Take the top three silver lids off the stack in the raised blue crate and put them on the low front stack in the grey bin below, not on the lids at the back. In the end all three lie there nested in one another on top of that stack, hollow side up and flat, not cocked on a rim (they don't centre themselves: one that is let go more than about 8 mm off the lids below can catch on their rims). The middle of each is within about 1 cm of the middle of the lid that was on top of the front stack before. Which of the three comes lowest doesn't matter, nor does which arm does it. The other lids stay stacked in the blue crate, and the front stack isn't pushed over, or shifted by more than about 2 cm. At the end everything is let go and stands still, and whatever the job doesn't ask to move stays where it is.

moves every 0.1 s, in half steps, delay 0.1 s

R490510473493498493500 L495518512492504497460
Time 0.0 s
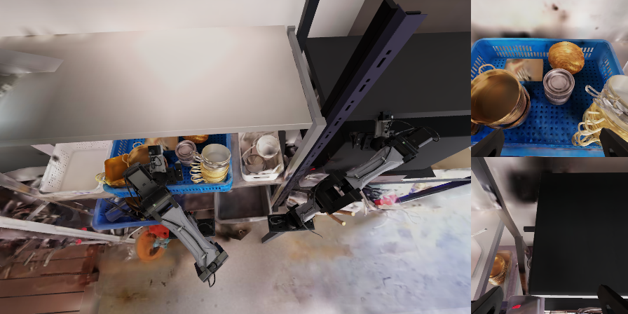C563 R629672365494555583600500507092 L435673331493556583600500509092

R478520446487494485500 L492536523486508495460
R464528423480490478500 L487552533480512494460
R465514433483492483500 L488542527484510497473
R456508430484488481500 L488540529486510499483
R452516424482486480500 L489538531486512503500
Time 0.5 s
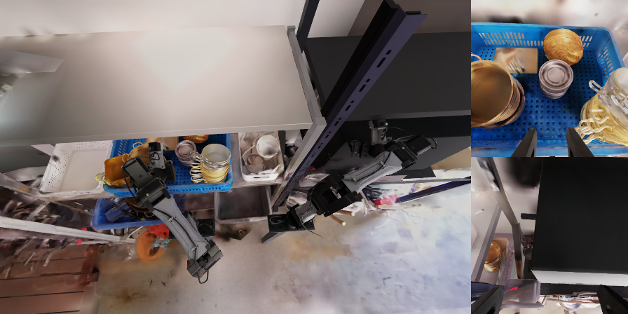C563 R628676358497561579599492510092 L433680334500564577600495505028

R447528409478486478500 L489548539482514501500
R442528403476484478500 L486556543478516500500
R438526405474480476500 L486558545478516502500
R439524411474480478500 L488554543480516502500
R437528411472480478500 L492554546480516504500
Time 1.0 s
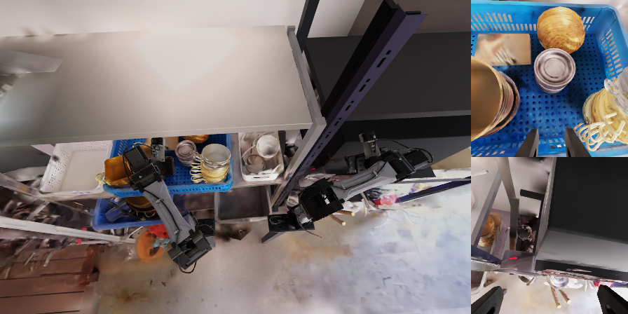C563 R622680343502570571596478519092 L431690342509575566599490498027

R435530410470480479500 L494554550479516506500
R438528419473482482500 L496546546481516507500
R434528420469480481500 L496542554481516509500
R430532420465478481500 L497536562479518512500
R437526435471480486500 L497520556487516511500
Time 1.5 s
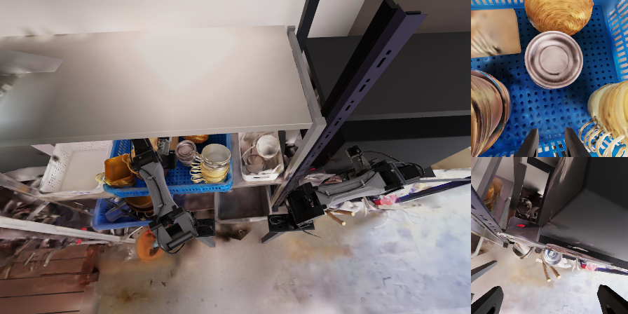C563 R615685328509580560589467531092 L431703351516585550599487490027

R432526442471480488500 L501522560485516515500
R430530448469478489500 L505526563485516517500
R435528455470480494500 L507520559485516515500
R429526462470478494500 L501530560483514517500
R426528468468474493500 L493532562482512519500
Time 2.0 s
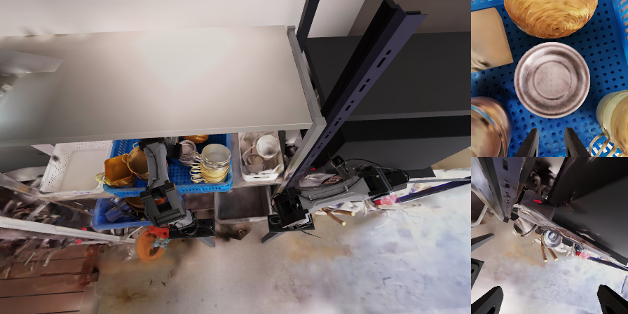C563 R608689319514587547580462546092 L433710363515592537598492481027

R428528474472476496500 L495528556485512517500
R422526476470472496500 L488532549479510516500
R418528477468468493500 L478528542472510518500
R411530483470466494500 L473520532468508517500
R417526481474474496500 L475518508463508513500
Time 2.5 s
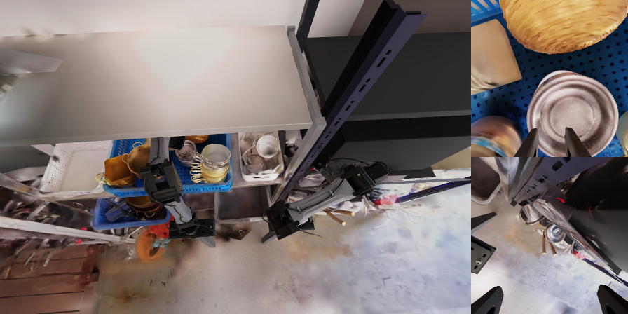C563 R596693319513592537564463567092 L431716376508596528597499476027

R432522478480486498500 L481514484463506511500
R456516476484498501500 L490508475469506508500
R464516475488502505500 L494510469469506506500
R466514477490504505500 L498510472472506504500
R462514479492502505500 L498510476474506504500
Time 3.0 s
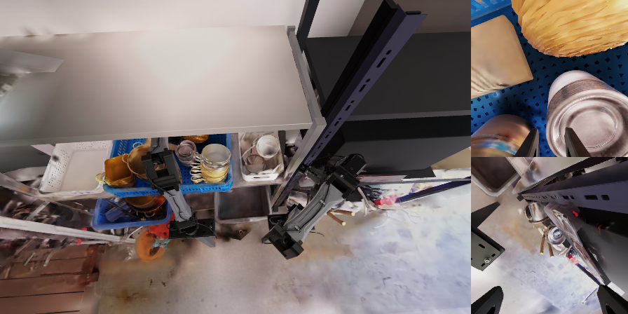C563 R587695319513593533552465578092 L427717380503599516597501475027

R461512481492502505500 L500510476474506502500
R468512479494502505500 L500508474474506502500
R470512479494502505500 L500506476476506502500
R472512478494502505500 L500508476476506502500
R474510480494502503500 L502508474478506502500
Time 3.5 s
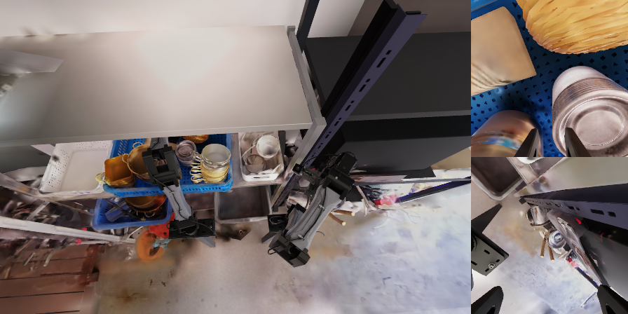C563 R582696320512593534550465579092 L425718380501600510597501475027

R480508478492504503500 L504508476480506500500
R486508477492506503500 L506508474482506501500
R490508477492506503500 L508506477484506501500
R490508477492504503500 L508506479484504501500
R490508477492504503500 L508506479486504499500
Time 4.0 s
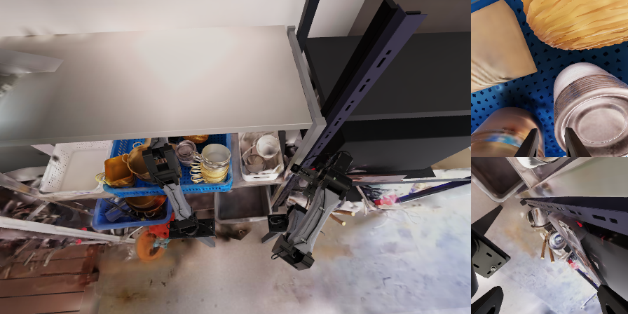C563 R580696320511594534550466579092 L425718379500600506597501475027

R490506479494502502500 L506506480488504499500
R491504485 L503504484490504499500
R495502492 L503502490494502500500
L502502496
hold
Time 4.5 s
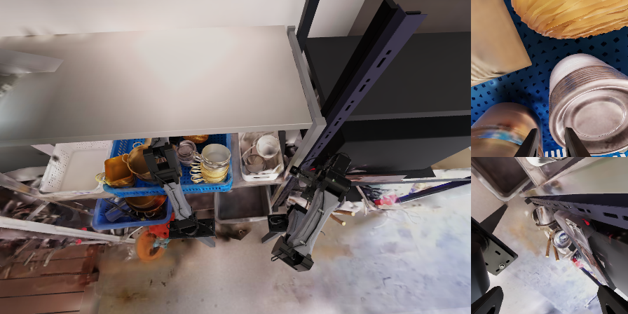C563 R579697317510595531552469580092 L426719377501600500596499473027

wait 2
L498504500
L498508500
L498512500
L498516500
L498518500
L498520502
L496516506
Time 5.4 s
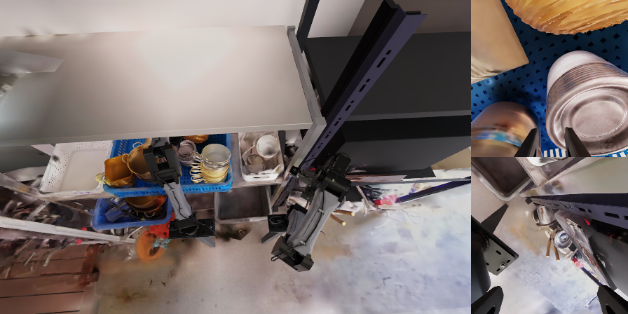C563 R579697317510595530552469580092 L426720376501600498596498472027

L496512506
L495508508
L496508506
L496506506
L496506506
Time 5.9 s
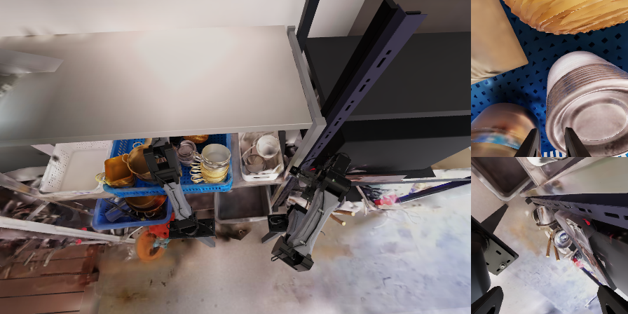C563 R579697317510595530552469580092 L426721376501600498596498472027

L496504506
L498500504
L498498502
L498496502
L498494500
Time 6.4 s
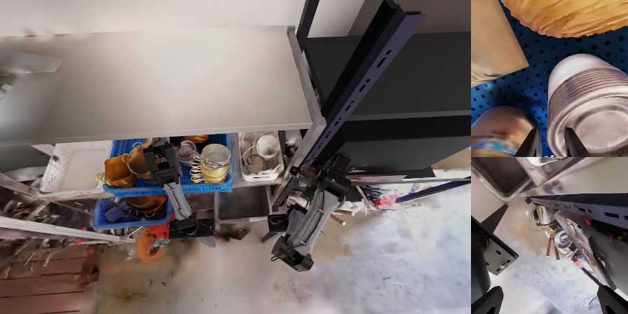C563 R579697317510595530552469580092 L426723377501600499596499472027

L500494500
L502494498
L502494498
L500494500
L500494498
L500492500
L498490500
L498490500
L500490500
L500490500
L500490500
L500490500
L498490500
L500492500
L500494498
L500498498
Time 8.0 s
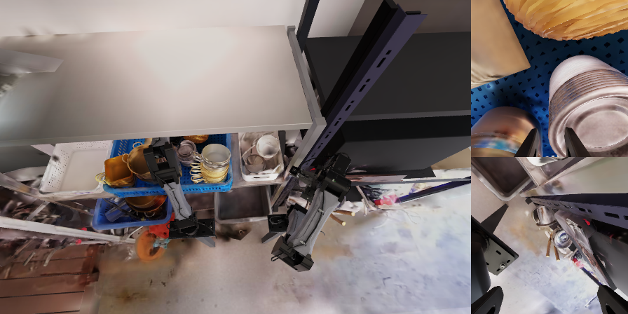C563 R579697317510595530552469580092 L426722377500600500596499472026

hold
hold
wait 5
L500500500500500500494
L500500500500500500494
L500500500500500500488
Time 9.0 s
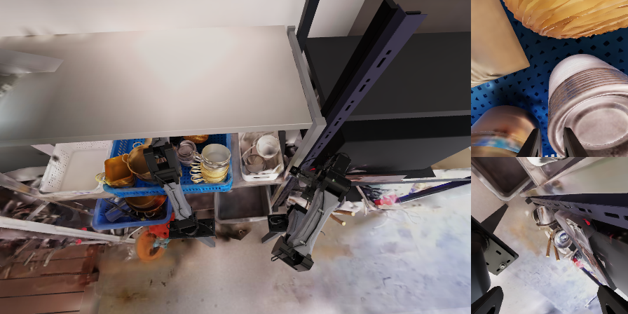C563 R579697317510595530552469580092 L426722377501600499596499472022

L498500500500500500489
L500500500500500500491
L500500500500500500494
L500500500500500500495
L498500500500500500495
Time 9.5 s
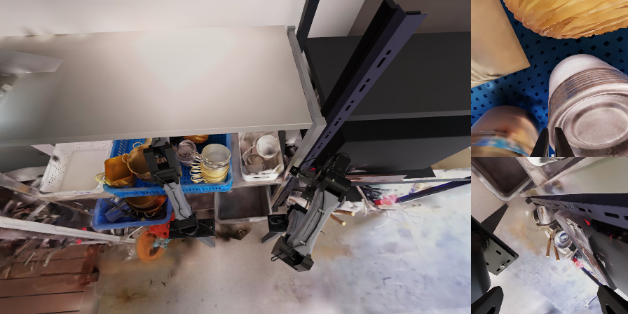C563 R579697317510595530552469580092 L426722377501600499596499472007

L500500500500500500495
L500500500500500500504
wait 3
L500490500
L500482500
L500470500
L500466496
L500478494
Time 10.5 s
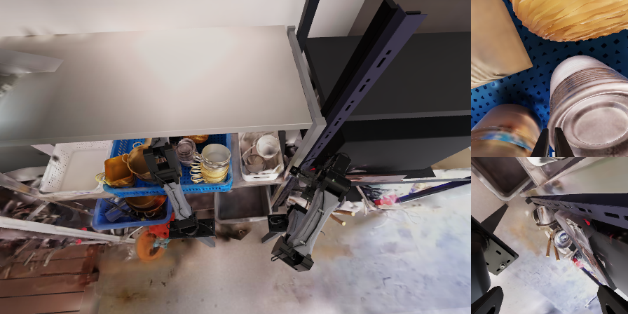C563 R579697317510595530552469580092 L425718378500600501596500472007

L501494490
L501506490494500498500
L501508492
L500508494
L498508496
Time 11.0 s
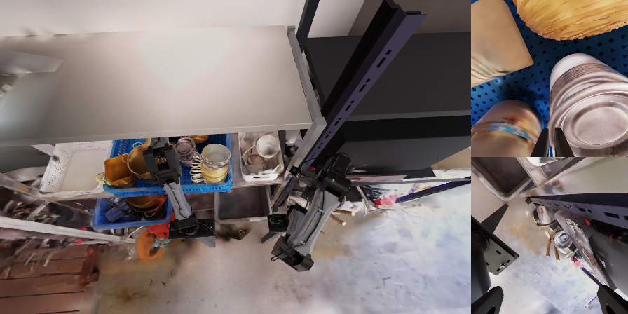C563 R579697317510595530552469580092 L426715377500600501596500472007

L498508496
L498506496
L500506498
L500506498
L502506498
L500506498
L500506498
L500506498
L500506498
L500506500
L500506498
R472506504503500508500 L497490490507498513500
R443510507507500517500 L493472481514498523500
R421512508508506527500 L488456481525496534500
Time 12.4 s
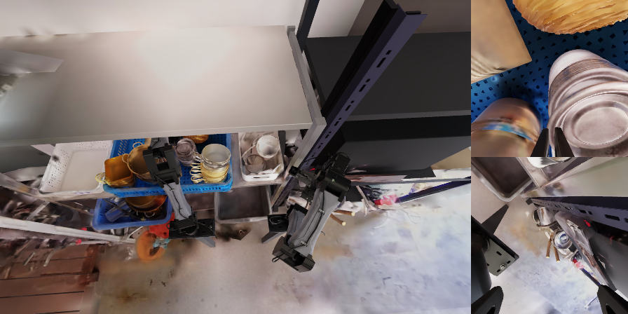C563 R577697317508595531550470581092 L425717374500600498596500472007

R417510503509518535500 L482432497539496543500
R420508501507528543500 L484430495540496549500
R418508499504534548500 L485440487534496551500
R419504503502532548500 L485450469524498548500
R421500506502532548500 L484454455516498545500
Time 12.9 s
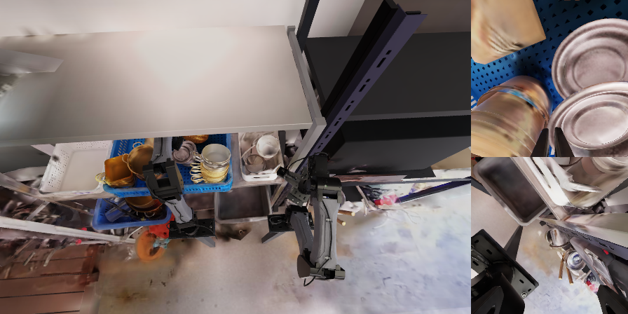C563 R561701316490594531555479581092 L424710364477597507593524471007

R437496513503528542500 L483456460515498537500
R437492515505526541500 L484462455512498529500
R432490517505522543500 L484468447508498521500
R426490516507516541500 L487474441505500516500
R422488518506514545500 L491476435505500508500
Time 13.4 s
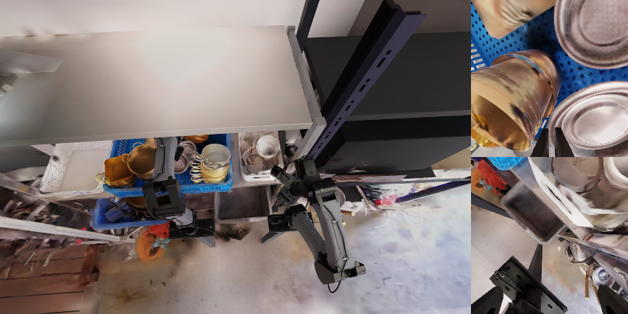C563 R549702315473592530565494576092 L423706351462592508587538470007

R416484519508512547500 L496482425502498500500
R416480521508512547500 L496486423500498496500
R408474521508510549500 L510492421501496486500
R402470520510508551500 L528498422504498476500
R410468519510508549500 L536500433504498472500
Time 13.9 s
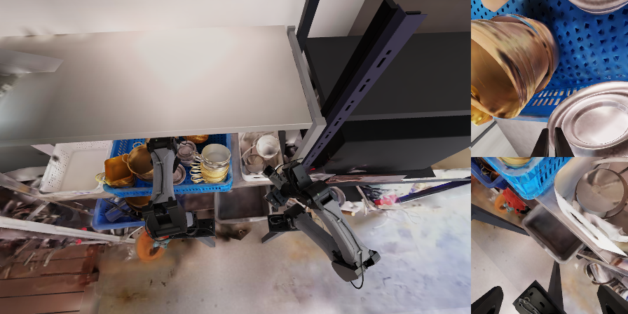C563 R536704314456585529565508576092 L422704336462592506588538472007

R408462517510510553500 L553500442509498467500
R402456518509512557500 L569500447511498461500
R416456519510512549500 L563502461511498467500
R414452519508516553500 L575498466511496463500
R408446519507520559500 L585498471512496457500
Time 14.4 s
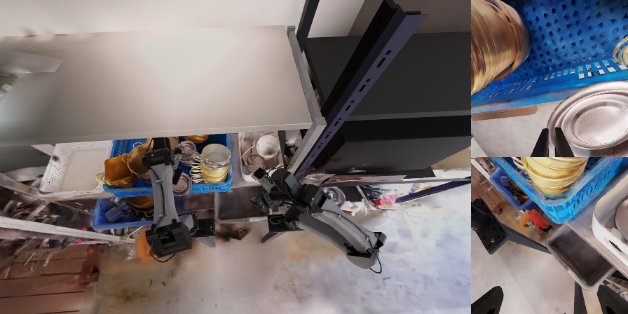C563 R521704312437573525559524577092 L430704324478597508594523474007

R424450518508516551500 L572500480511494463500
R422440518504520554500 L584498485511496459500
R416430517503524560500 L595498490512496455500
R431438514504520552500 L581498495509498463500
R433438513502520552500 L579496496509496463500
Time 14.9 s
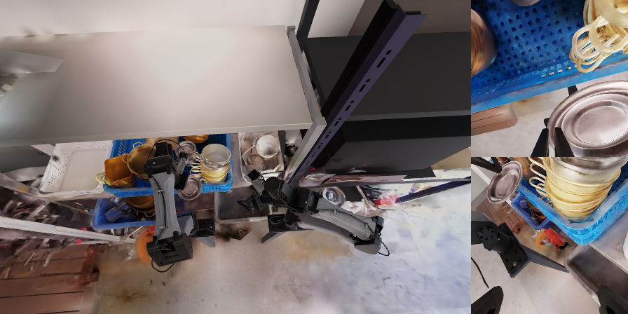C563 R508703309424559525554538575092 L442704320498599512597505475007

R436434517500522554500 L576496500509496463500
R435438511500520552500 L578496500507498462500
R449444514501516542500 L562494501507496468500
R457440517501518540500 L554492502506496472500
R462440517501516538500 L550492502506496474500
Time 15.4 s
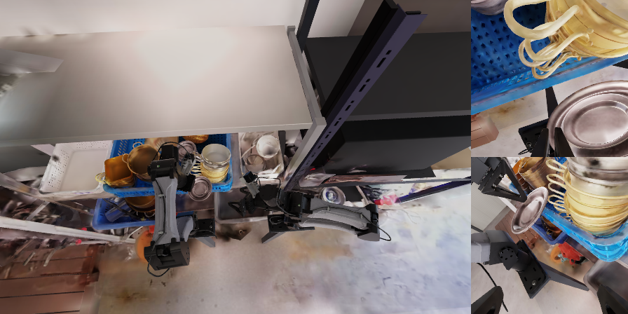C563 R499701307416546528550549571092 L452705318514598514596490475007

R463446511501514536500 L550492502506498474500
R467452511499512532500 L546492504506498476500
R471454510499512532500 L542492505506498476500
R473452510502512530500 L542492505508498479500
R473452508502510530500 L540492507508498479500
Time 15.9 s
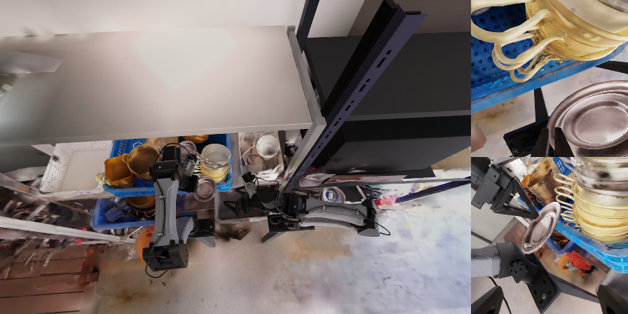C563 R495699307412538530547555569092 L457705318523596514595481475007

R475454508500510528500 L539490509510500479500
R481456510500510526500 L533490511509500483500
R485458511500510524500 L527490512509500487500
R489460511502510520500 L523490514509500489500
R491464511503508518500 L519490516509498489500
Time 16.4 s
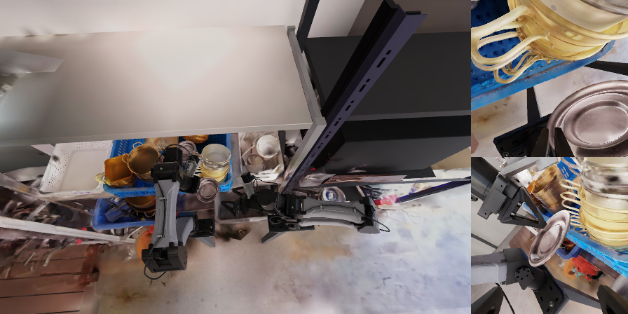C563 R492698306411533530545558568092 L460705317527595513594477475007

R491466511503508516500 L519490516509498489500
R491466511503508516500 L519490516509498489500
R493470509501506514500 L515492513509500491500
R496474506501504512500 L511494511506500495500
R496482504501502508500 L505496506
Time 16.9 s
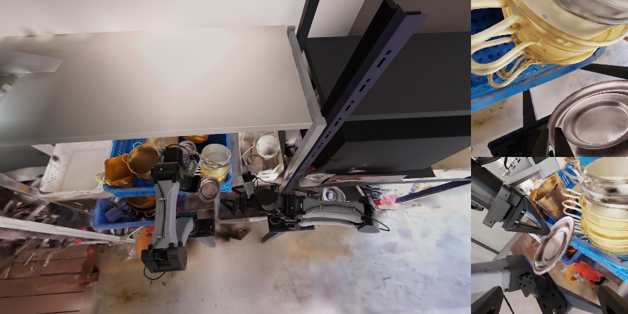C563 R492695307410529533544559568092 L462704317531594515593473475007

R498488502 L504498504
R500494500
R500500498
hold
hold
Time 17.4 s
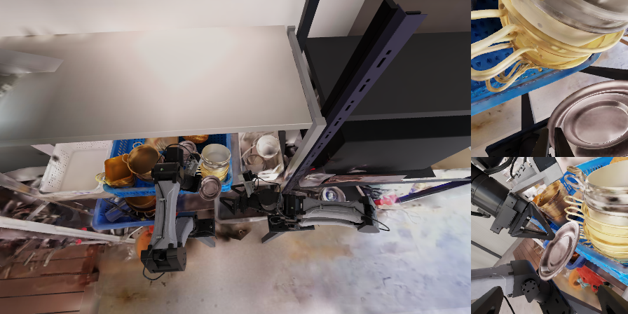C563 R491693308410525534543560567092 L462704318532593517593473475007

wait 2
R498504502488502505500
R494508505475506510500
R489510509465508513500
R487514509461508515500
R487512511457508517500
R487510509456508521500
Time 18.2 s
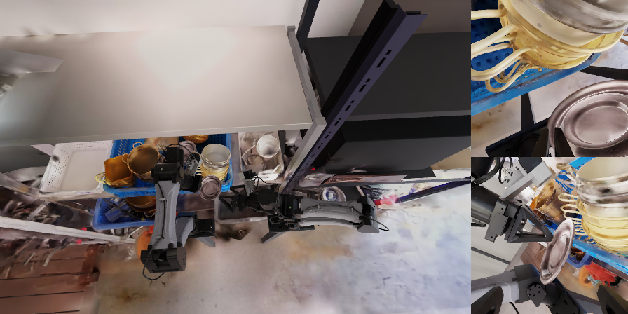C563 R490695309410526535542571556092 L463704318532593517593473475007

R485508507454506520500
R484508505454506520500
R484506505454506522500
R486508505454506522500
R484506505462504519500
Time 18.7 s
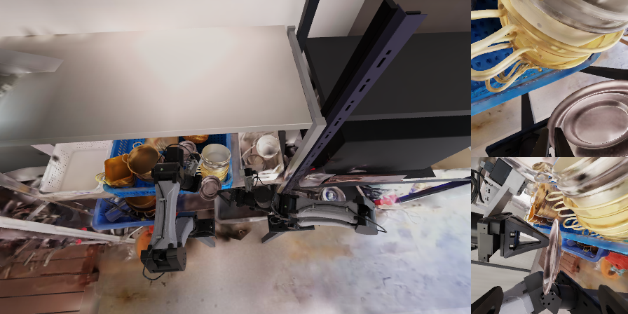C563 R488697311410525536537587532092 L463704318532593517593473475007

R482502505469502515500
R484498503479498512500
R490496499485498509500
R494494498491496507500
R496496498496496504500
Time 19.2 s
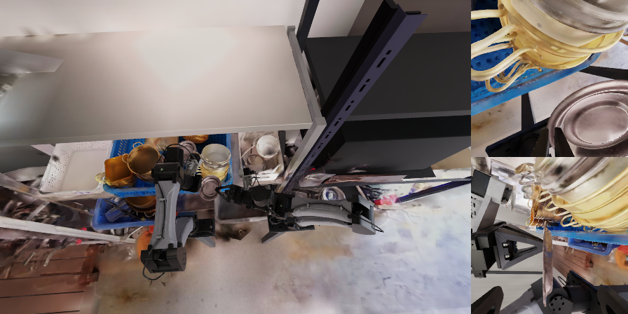C563 R486699313410525536533593517092 L463704318532593517593473475007

R496496496496494502500
R496498496498494502500
R496498498
hold
hold
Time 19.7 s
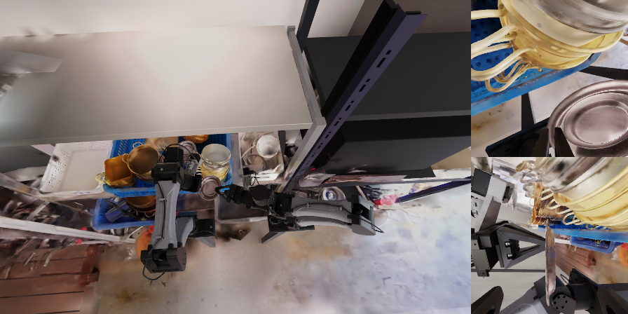C563 R485698312409525534531594516092 L463704318532593517593473475007

hold
hold
hold
hold
R502498502500502500495
R502500500500502500495
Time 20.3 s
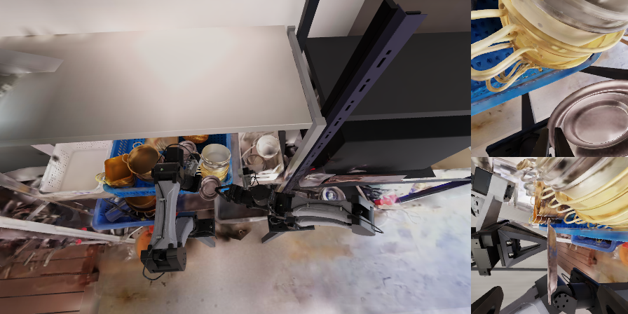C563 R485698312409524533531594516091 L462704318532593517593473475007

R500500500500502500490
R500502502500502498490
R500502500500500500490
R500498500500500500490
R500498500500500500490
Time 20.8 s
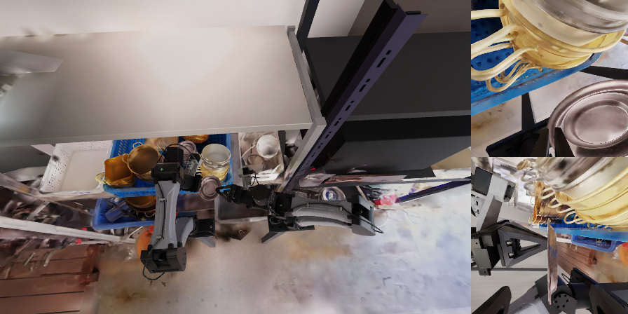C563 R485698312409524533531594516077 L462704318532593517593473475007

R500500500500500500490
R500500500500500500490
R500500500500500500490
R500500500500500500490
R500500500500500500490
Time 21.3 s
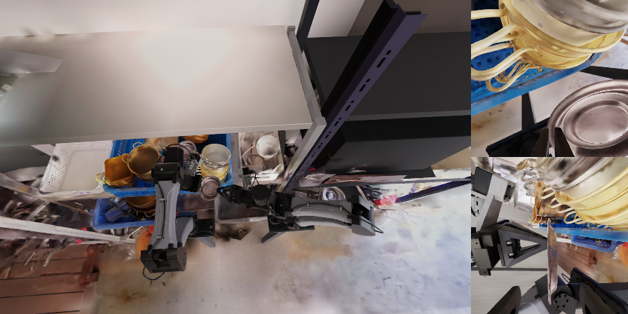C563 R485698312409524533531594516058 L462704318532593517593473475007

R500500500500500500490
R500500500500500500490
R500500500500500500490
R500500500500500500490
R500500500500500500490
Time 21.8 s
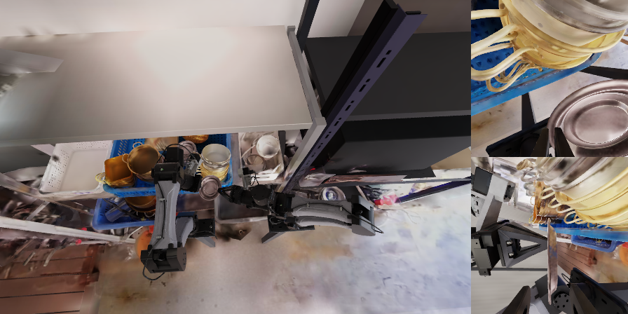C563 R485698312409524533531594516037 L462704318532593517593473475007

R500500500500500500490
R500500500500500500490
R500500500500500500490
R500500500500500500490
R500500500500500500490
